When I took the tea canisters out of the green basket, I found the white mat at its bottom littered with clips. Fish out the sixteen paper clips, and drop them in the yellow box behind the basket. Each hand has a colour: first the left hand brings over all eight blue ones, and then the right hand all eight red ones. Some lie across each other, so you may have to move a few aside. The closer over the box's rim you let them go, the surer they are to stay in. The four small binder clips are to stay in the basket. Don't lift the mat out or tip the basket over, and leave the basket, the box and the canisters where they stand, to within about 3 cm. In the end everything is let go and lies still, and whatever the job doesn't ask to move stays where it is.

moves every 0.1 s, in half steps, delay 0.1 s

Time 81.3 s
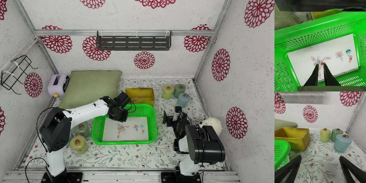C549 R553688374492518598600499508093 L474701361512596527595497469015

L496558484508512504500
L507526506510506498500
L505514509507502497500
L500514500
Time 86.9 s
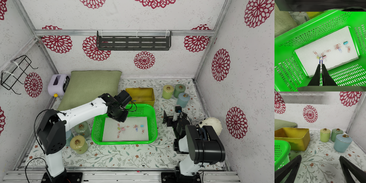C549 R553688374492518598600499508093 L475689360510596527591502460006

L506496511501498497495
L510490520502494495495
L525476548505488485495
L534470568508482480495
L542468595507474474495
L547476608507470472495
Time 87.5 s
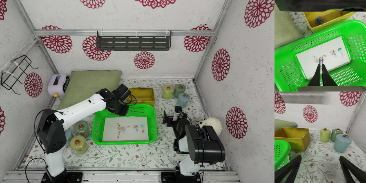C549 R553688374492518598600499508093 L479679370519592535594493466006

L547486619505468468495
L546490624506468464495
L552510628507468461495
L559530634508468459495
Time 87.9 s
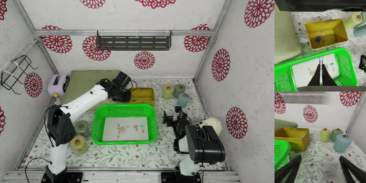C549 R553688374492518598600499508093 L484672389529585545596477481006

L558560621507472461495
L553580608506476466495
L543574580505482473495
L536560561505488479495
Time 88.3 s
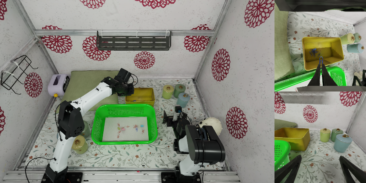C549 R553688374492518598600499508093 L490679404535578551593463493006

L528540541505494485514
L522532526504496492514
L515536518500498496512
L514540514
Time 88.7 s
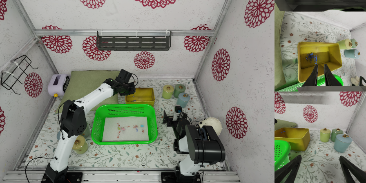C549 R553688374492518598600499508093 L492679408538575554590457495018

L511542513
L511542513
L510538509
L506526504
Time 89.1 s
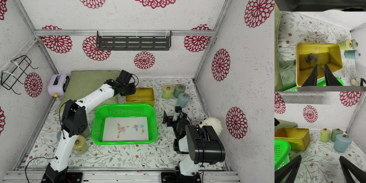C549 R553688374492518598600499508093 L493683409538575554590457496019

L505506502
L503492501
L502492499
L501494497
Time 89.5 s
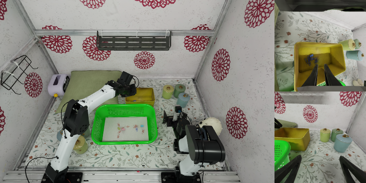C549 R553688374492518598600499508093 L493685410538575554590457496019

L501496497
L499496498
L499496498
L501496497
L499496498
L499496498
L499496498
L499496498
L499496498
L499496498
L499496498
L499496498
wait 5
L500496500
hold
L501484491501506504506
L502470482503512507506
L506448453508534521500
L507426427512554532500
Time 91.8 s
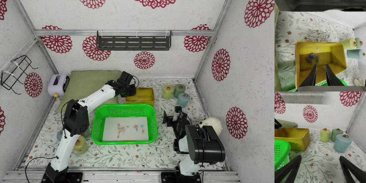C549 R553688374492518598600499508093 L493683407537578550592463489024

L510426402517574541500
L512438389521588544500
L512486389516594549490
L506536391508596555490
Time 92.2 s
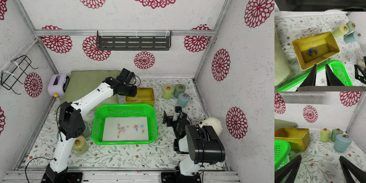C549 R553688374492518598600499508093 L495671394542579545587479455021

L505580398501596559494
L502602397495596562500
L499608396489600557500
L497614394487600556500
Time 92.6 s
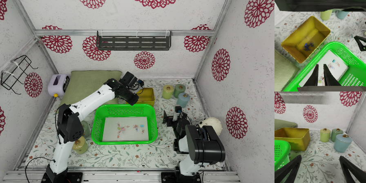C549 R553688374492518598600499508093 L497676379537588529560501420015

L495628395483600551500
L493632396483596547500
L494648410483572534500
L492664426486548525500
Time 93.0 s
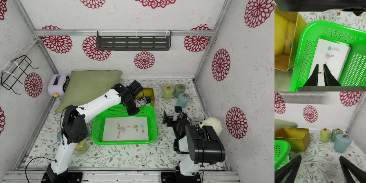C549 R553688374492518598600499508093 L498690365527596511518506402015

L494644455489526515500
L504604483496514506500
L516558503499506498500
L511542502
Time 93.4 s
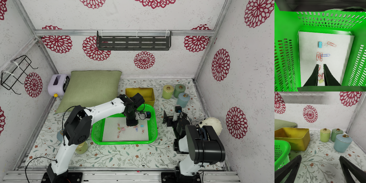C549 R553688374492518598600499508093 L497704360522597505508504400015

L502542495494502502500
L496544491493502505500
L494544489491502505500
L493544488492502507500
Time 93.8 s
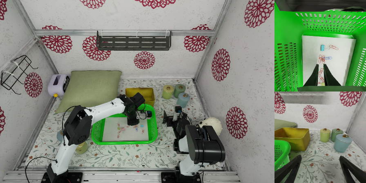C549 R553688374492518598600499508093 L498704360524597507508505400015

L494538489492502507500
L495528491493502505500
L498512494
L500500496
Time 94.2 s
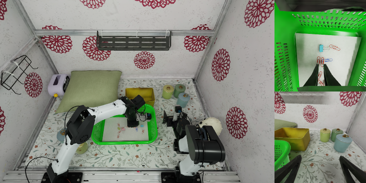C549 R553688374492518598600499508093 L497710359521598503507502400015

hold
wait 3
L499510498499498503500
L497522497495498504500
L494534496494498507500
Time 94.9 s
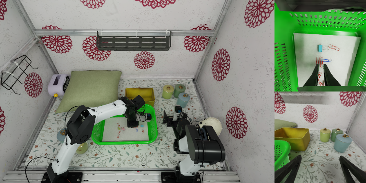C549 R553688374492518598600499508093 L497710359521598502506501400015

L492542496493498509500
L492538496495498508500
L492534496494498507500
L492534496494498507500
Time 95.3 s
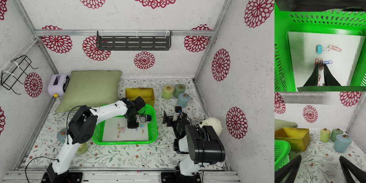C549 R553688374492518598600499508093 L497713358519598501506499400015

L492536496494498507500
L492536496494498507485
L492538496494498507485
L491538493495498508495
L489538493495498508495
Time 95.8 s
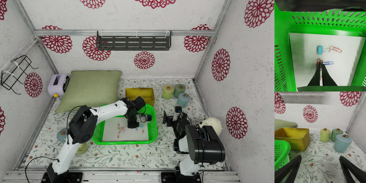C549 R553688374492518598600499508093 L497713359520598501506500400006

L489538493493498509495
L488538492493498509495
L488538492493498509495
L488538492495498508495
L489538493495498508495
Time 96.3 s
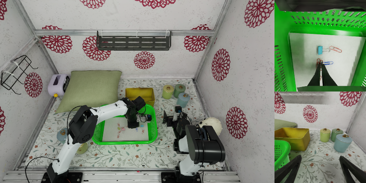C549 R553688374492518598600499508093 L497713359520598501506500400006

L488538492493498509495
L492514495497498503495
L497490499502498499495
L497468499500498500495
L495446498499498503495
L476444481
L456448463
L444482453
L454496464
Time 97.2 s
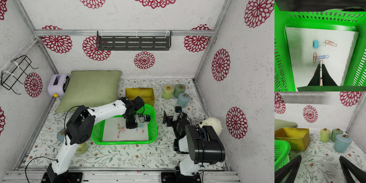C549 R553688374492518598600499508093 L490711353515599497507496400006

L486508490510498492495
L503516507509498490495
L514506516511498489495
L512508515510498492495
